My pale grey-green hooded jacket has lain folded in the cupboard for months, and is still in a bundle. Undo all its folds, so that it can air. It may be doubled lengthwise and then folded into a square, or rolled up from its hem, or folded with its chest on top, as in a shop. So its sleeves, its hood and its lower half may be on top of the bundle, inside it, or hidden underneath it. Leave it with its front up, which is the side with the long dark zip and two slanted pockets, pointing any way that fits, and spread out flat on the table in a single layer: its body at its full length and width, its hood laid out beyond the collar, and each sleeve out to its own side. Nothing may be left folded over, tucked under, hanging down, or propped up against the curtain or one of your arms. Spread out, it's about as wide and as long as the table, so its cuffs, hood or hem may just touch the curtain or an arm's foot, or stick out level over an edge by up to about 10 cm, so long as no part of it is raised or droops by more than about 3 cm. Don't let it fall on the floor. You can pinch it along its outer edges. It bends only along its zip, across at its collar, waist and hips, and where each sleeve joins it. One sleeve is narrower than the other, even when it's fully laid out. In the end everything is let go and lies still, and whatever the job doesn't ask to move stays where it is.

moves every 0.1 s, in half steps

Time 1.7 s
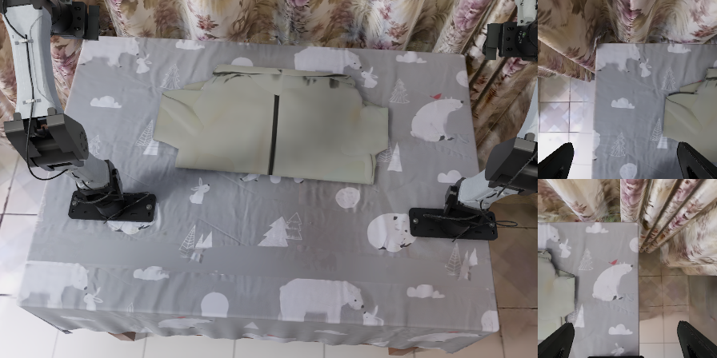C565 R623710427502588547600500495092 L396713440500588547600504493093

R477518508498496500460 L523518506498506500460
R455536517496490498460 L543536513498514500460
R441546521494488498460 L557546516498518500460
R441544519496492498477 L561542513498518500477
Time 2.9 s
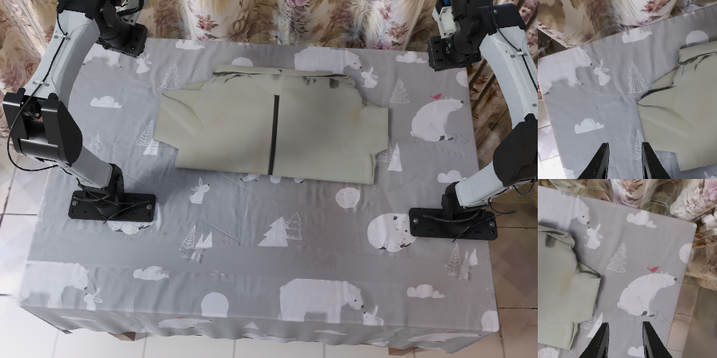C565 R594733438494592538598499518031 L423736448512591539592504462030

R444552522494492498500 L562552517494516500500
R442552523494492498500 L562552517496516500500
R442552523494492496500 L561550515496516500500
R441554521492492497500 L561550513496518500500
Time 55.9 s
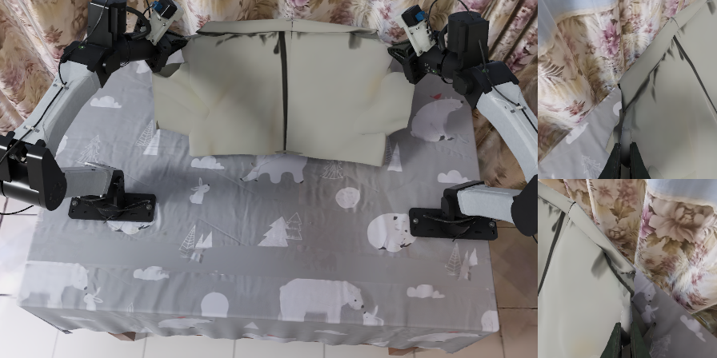C565 R566720438440548565571493570009 L452722443570548552555511417010

R492504495496496504492 L506502496
R492476471496496504492 L504476472
R490448445496496504492 L504448446
R490422425 L502422428
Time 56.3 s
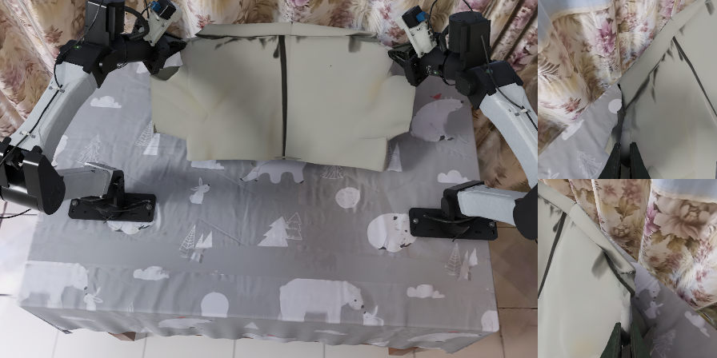C565 R565717432440550562570496571009 L452719438571549550554508416010

R492406424 L502408426506502498491
R493406428 L501408430
R493414430 L503418430
R493422430 L503424430
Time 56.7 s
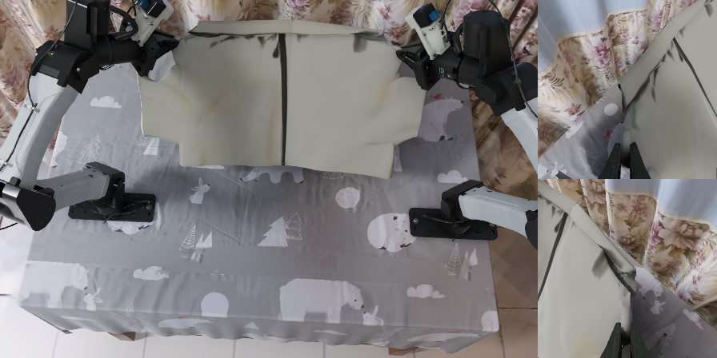C565 R565700419439548563569494572009 L451702425572547551553511416010

R493424432 L503428432
R493424434 L503428434
R495424436 L503428436
R496426442498506500492 L502432442
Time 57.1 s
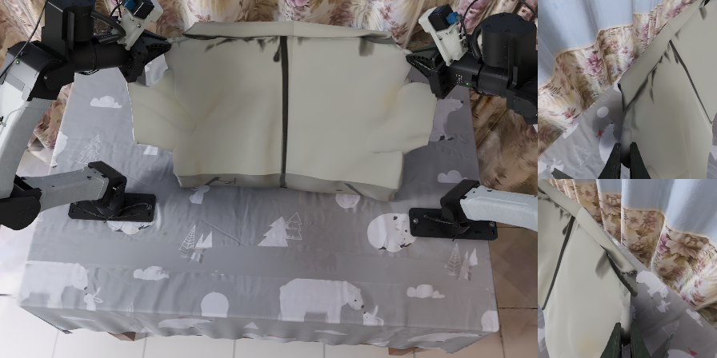C565 R564684403435545561566494575009 L452686409575544549550510414010

R496432450496510498492 L498434446498492504491
R499468488496514494492 L497468484499488508491
R506502522499520490492 L496502524503482514491
R511520539501524488492 L498526546505478518491
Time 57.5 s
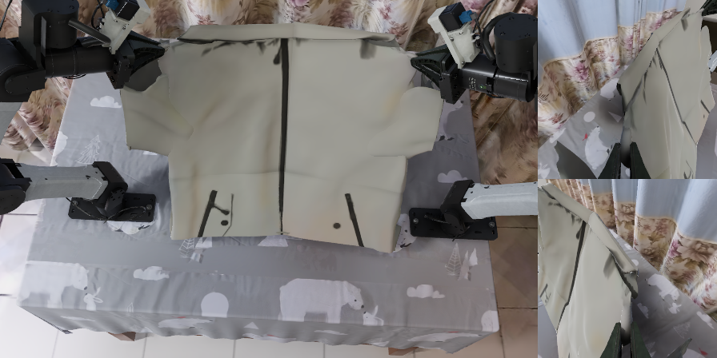C565 R562676395431544557563499577009 L452677400579542544547505412010

R513518535503522488492 L497526544505480518491
R510516531501518490492 L495524540507482515491
R510516531501518490492 L495524538507484515491
R508514527501516492492 L497522534505486514491
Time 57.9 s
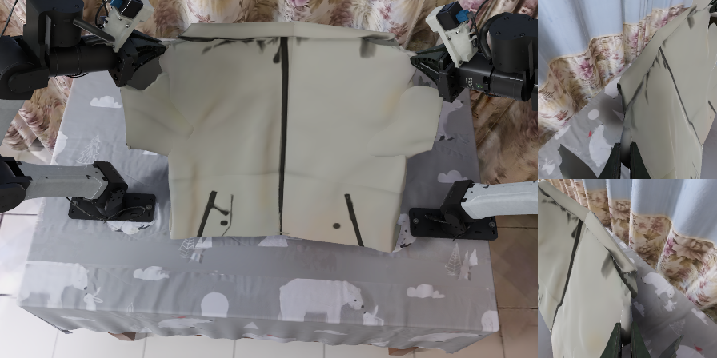C565 R562677397434545560566496575009 L452678402577544547550507413010

R508510521502512494492 L496520528505488512491
R507508515500508496492 L496516520503492510491
R505506510 L497512512502494506491
R502504504 L498508506
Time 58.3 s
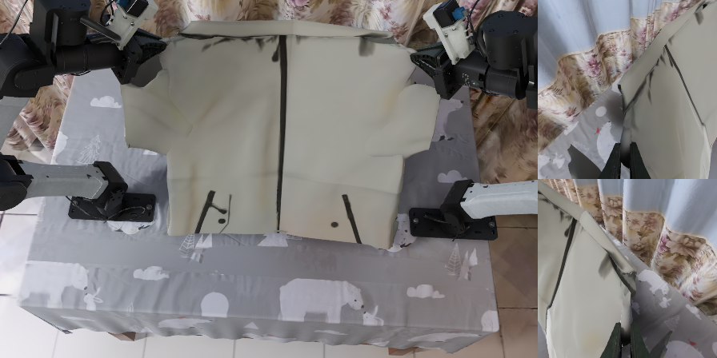C565 R563678399438547562569495572009 L451680405573546551553511416010

L498506502
hold
hold
R502496498
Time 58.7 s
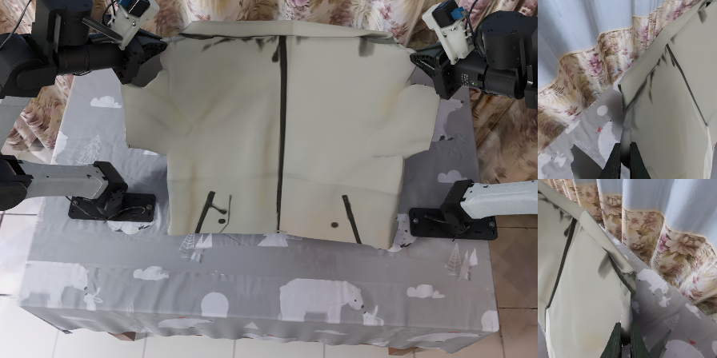C565 R563678399438548562569495572009 L451680405572546552553511416010

R502496498
R502496498
R502496498
hold
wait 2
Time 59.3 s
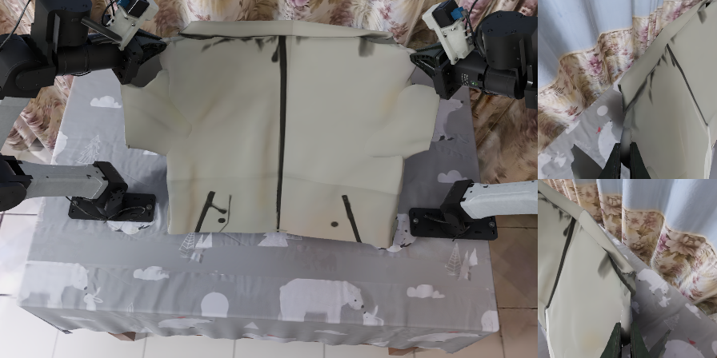C565 R563678399438548562569495572009 L451680405572546552553511416010

hold
hold
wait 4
R501502510490504497492 L501502512486496505491
R502504520475508492492 L502506522475494510491
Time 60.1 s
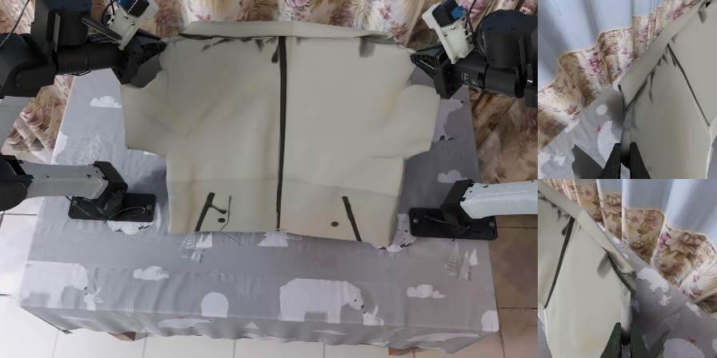C565 R564679400440551562570496571009 L451680405571549551554509416010

R502504526467508490492 L502506528467494515491
R498504526467506492492 L504508528467496515491
R495510516472502496492 L503512518473498510491
R493516511476500500492 L505516512478502506491
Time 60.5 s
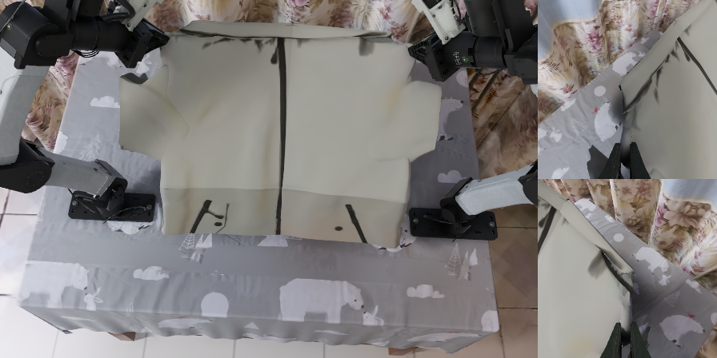C565 R564683406449566554574503567009 L451683411563563545558500419010

R494508500484498503492 L504510504486504501491
R492510501484498503492 L502512502486502501491
R494512502484498501492 L502514502484502501491
R494516504484500499492 L502516502484502503491
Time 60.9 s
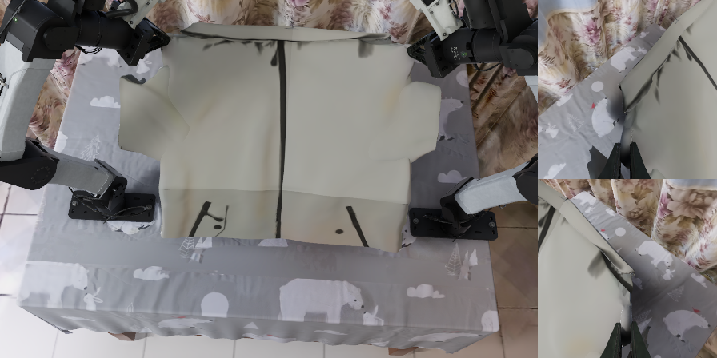C565 R564685407449570550575507566009 L451686412562567542559497419010

R494512502488500499492 L502512502486502503491
R494510500488500501492 L502510500488502501491
R494510500486498501492 L504512500486502501491
R492512503484498501492 L504516502482502503491
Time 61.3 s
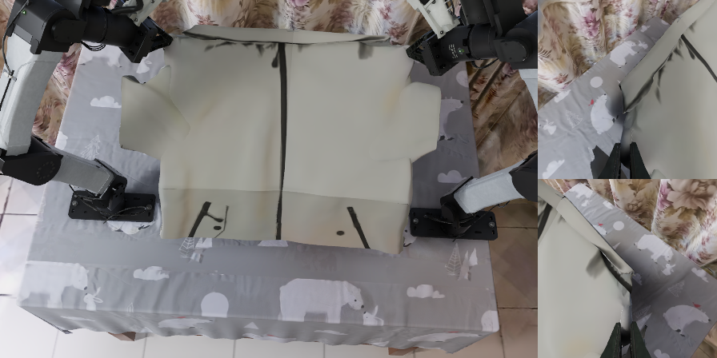C565 R564687409451574547575508565009 L452688414560570539559495419010

R492516503484498501492 L502518502482502503491
R492510499488498503492 L502512500486502501491
R492504495492498505492 L504508496490502499491
R491502493492498505492 L504506494490502499491
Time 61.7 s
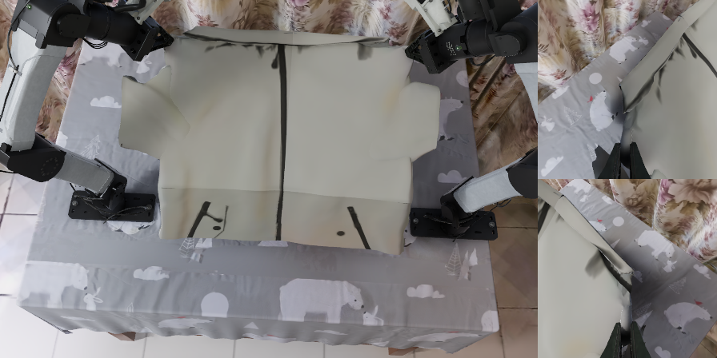C565 R564688410452575545576509565009 L452689415559572537559493420010

R491502493492498503492 L504506494490502499491
R491502493492498503492 L504506494490502499491
R491502493492498505492 L502506494490502499491
R492500495494498504492 L502504494492502499491
R494500494494498504492 L504500496494502498491
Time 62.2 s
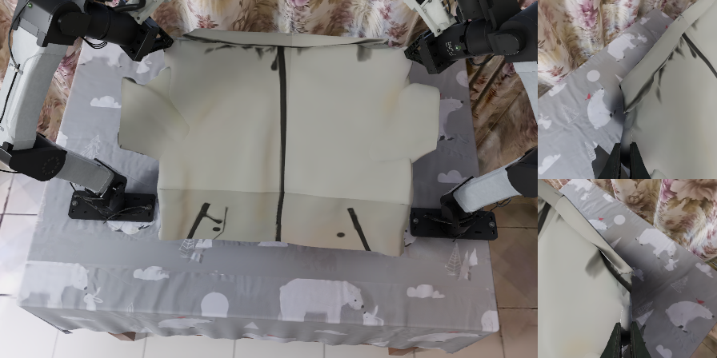C565 R564689409452576544575511565009 L451690414559573535559491420010

R494498496 L504500496
R494498496 L504500498
R494498498 L504500498
R496498498 L504498498
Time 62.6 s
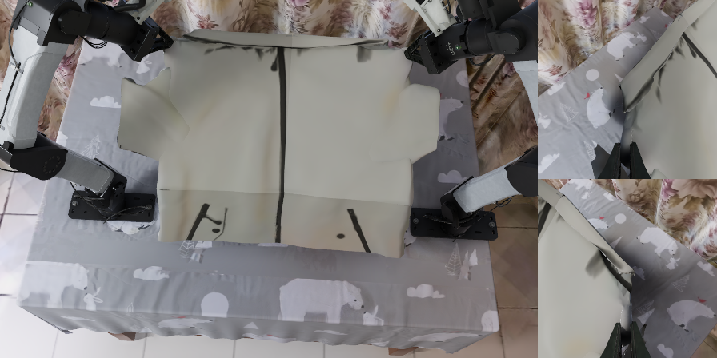C565 R564689409452577543575512565009 L451690414558573534559490420010

R496498498 L504500498
R496498498 L504498498
L504500498
hold
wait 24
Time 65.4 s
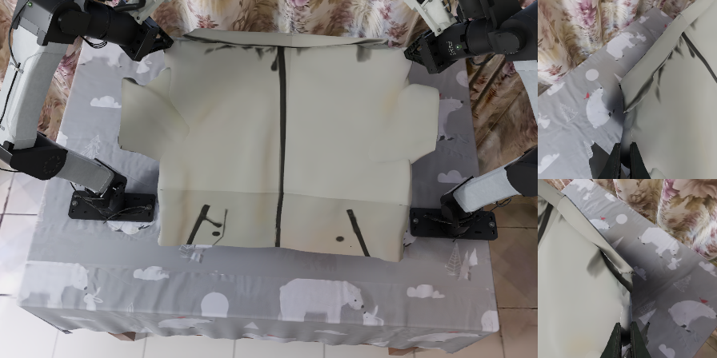C565 R564689409451576542575513565009 L451690414559573534559490420010

hold
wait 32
R498498476498500506492 L500498476496500494491
R498496452497498510492 L498496452493502490491
R499496430495498516492 L497494430491502487491
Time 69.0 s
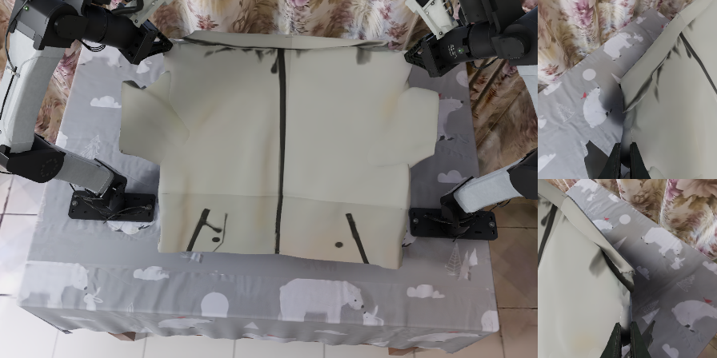C565 R564688405448575541574515565009 L451689410561572533558488419010

R498496422493498519492 L498494420487502483491
R496498426489498519492 L498494424485502483491
R497498434487498517492 L497492430483500483491
R497494440483500519492 L497486436481502481491
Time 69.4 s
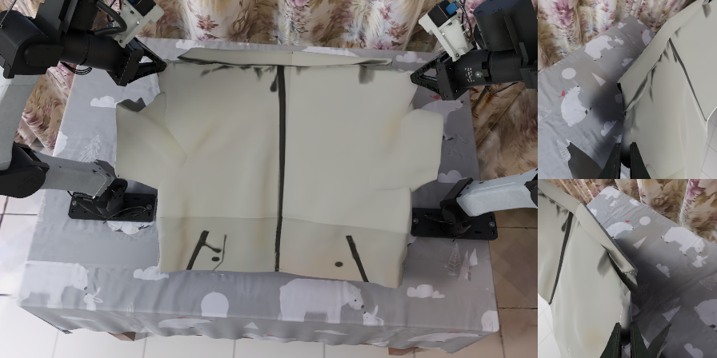C565 R564684391436568537568527568009 L451686396571566527553477418010

R498486442482498521492 L495480438476502480491
R496482444480498524492 L495476440474502480491
R496476444480498526492 L495468438474502478491
R498464448480498526492 L496454442476502476491
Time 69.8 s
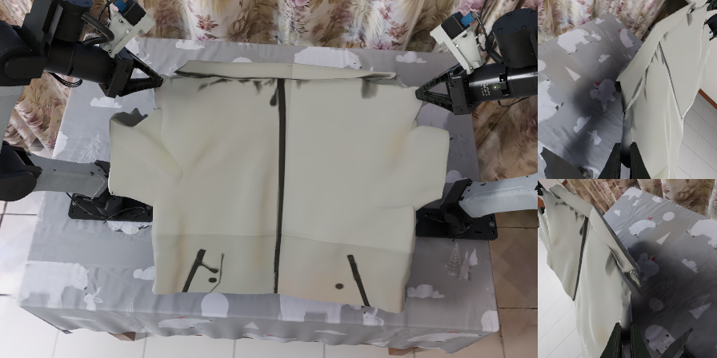C565 R563680380425561526559543568009 L451683385579560514545460420010

R500456454482500525492 L492444448478500476491
R501452460484500525492 L491442455480498477491
R503454464486502523492 L491446457480498479491
R505474486491508513492 L492466481487494487491
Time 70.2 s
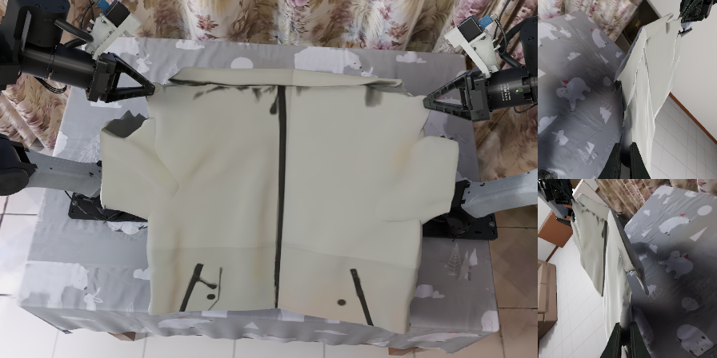C565 R562672369414550513545560566009 L451674375587549501533443425010

R507492508498512504492 L494484502498490494491
R508506525506516498492 L493498515506488500491
R508508529512516495492 L494498521510488501491
R514512527514514493492 L490504523514488503491
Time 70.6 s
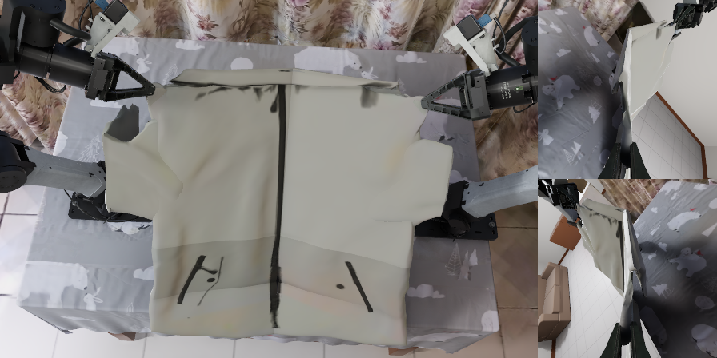C565 R560670369413548511544565562009 L452672373588547499532437429010

R520512525515514493492 L487506519516490505491
R518512521514510493492 L487504515516494503491
R513510519512508495492 L487502513514494503491
R511508513510506495492 L488500507510496501491
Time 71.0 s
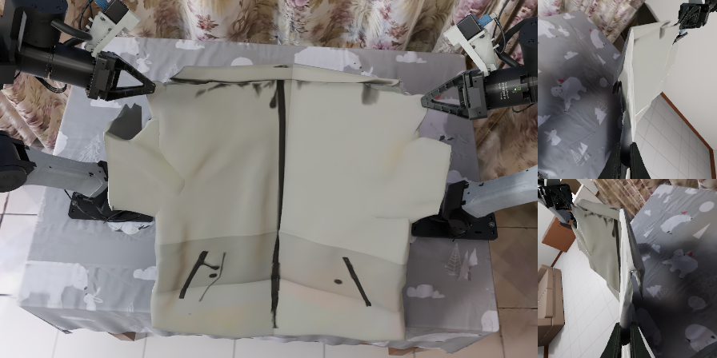C565 R561672370415550515548562562009 L451673375587549503535441427010

R507504510508504497492 L490496505508498499491
R505502508506504500492 L492496501
R502500504 L494494496
L496496498
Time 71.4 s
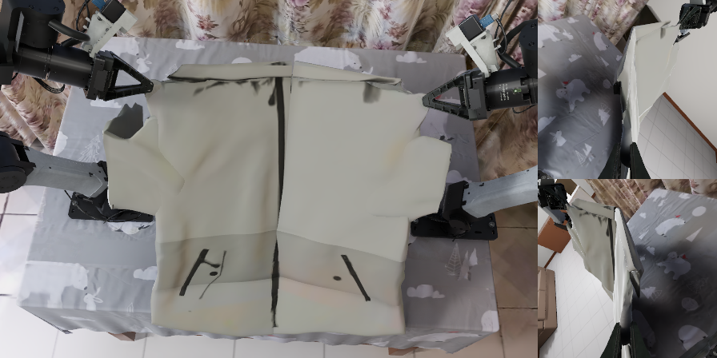C565 R562672371416551518550559564009 L451673376587549505536443426010

R500496502 L498496498
R500496500
R498496498
hold
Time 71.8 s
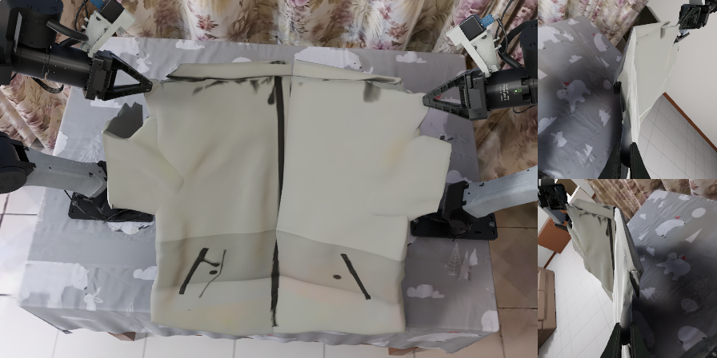C565 R562672371416551519549559564009 L450672376587549505536444426010

hold
hold
hold
R502522522505504490492 L501518514504498506491
R503546542510508479492 L500536530511494513491
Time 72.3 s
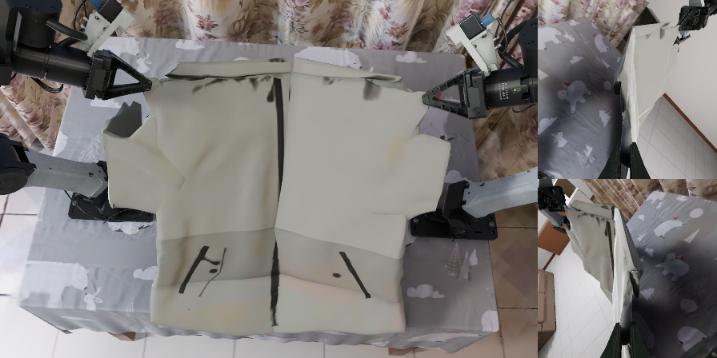C565 R562673373417552521552558563009 L450673377587549507537444426010

R501554544514504475492 L503544536513496517491
R502558548516502471492 L503556542516498523491
R504558556517502467492 L504558548520498523491
R504554554516502469492 L505554544518498523491
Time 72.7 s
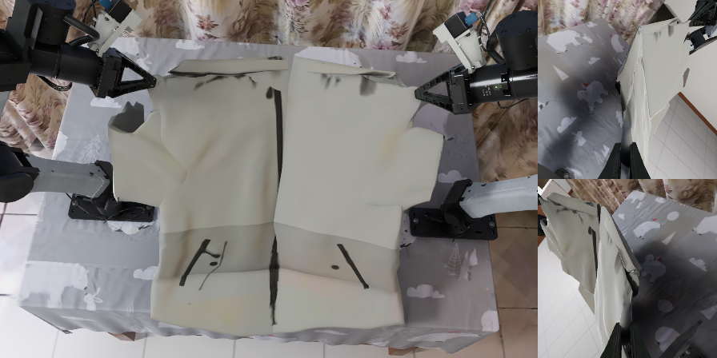C565 R562681381425560528561546564009 L450679383582556514545453424010

R503554562517504467492 L506552550518498525491
R504556572517506463492 L504552558520498527491
R505550568517506465492 L504550558520496525491
R498546578514504471492 L505552564518496527491
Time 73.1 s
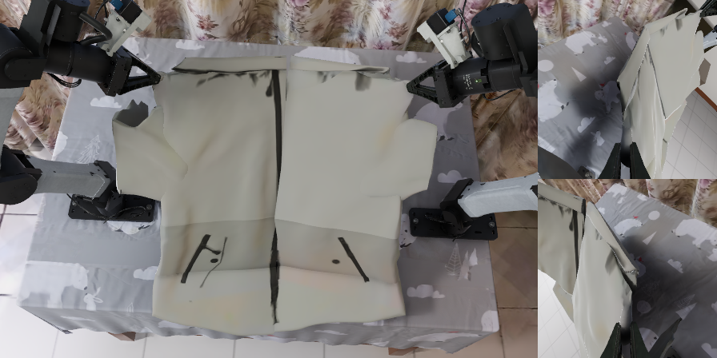C565 R562687390435568533568532566009 L450685390576562521551464422010

R493542587512500475492 L503552568518496527491
R492536581508498479492 L501550564518496525491
R488536581507496481492 L495550563514496523491
R486536583507494483492 L487550565510494521491
